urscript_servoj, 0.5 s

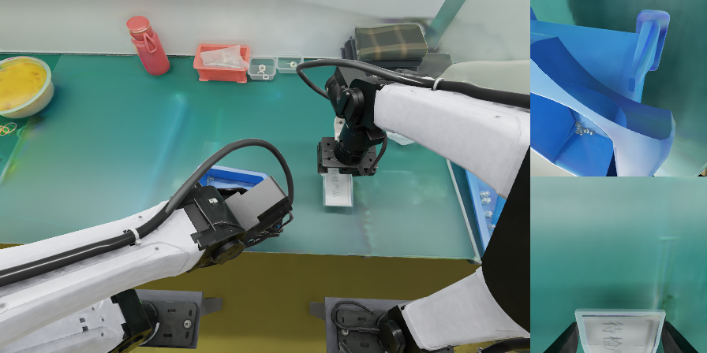R joints 16 103 68 -54 3 17, 306 -149 52, 3 -3 -100, -1 -100 3, 62. L joints -53 81 41 -46 -32 43, 208 107 63, 47 27 -84, -88 14 -45, 10. Camera 53 -2 568, 41 2 -91, 4 -100 -1
servoj([0.2786, 1.7893, 1.1799, -0.9478, 0.0494, 0.2959]) # right
rq_move(81) # right
servoj([-0.9249, 1.4223, 0.7229, -0.8000, -0.5598, 0.7470]) # left
rq_move(228) # left

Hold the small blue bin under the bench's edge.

rq_move(99) # right
servoj([-0.9218, 1.4322, 0.7225, -0.8031, -0.5686, 0.7504]) # left
rq_move(245) # left
